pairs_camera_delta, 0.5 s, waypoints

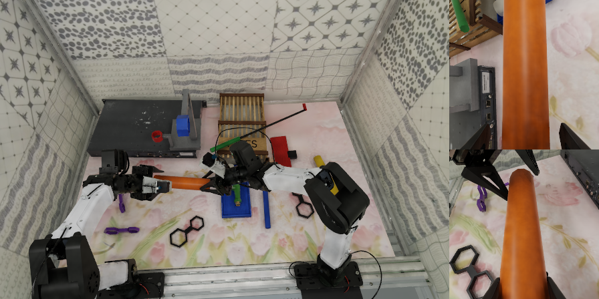R -68 116 912, -88 28 39, 9 -69 71, 41. L -220 108 911, 56 4 83, -7 100 0, 64. Camera 928, -2 -57 -82

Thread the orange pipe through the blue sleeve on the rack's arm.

R: position x=-1 y=-2 z=-3 rotation rx=+0.6 ry=-0.8 rz=+0.3 grip=-41 | L: position x=+0 y=-1 z=+0 rotation rx=+0.2 ry=+0.0 rz=+0.0 grip=+1
